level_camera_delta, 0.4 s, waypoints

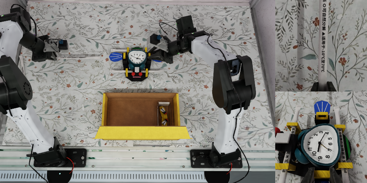R 64 802 430, -83 56 1, 2 0 100, 24. L -348 800 418, 29 96 3, 5 2 -100, 10. Camera 867, 1 95 31, 100 -1 0

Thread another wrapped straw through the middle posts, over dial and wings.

R500500500500500500491 L545499507500506494497
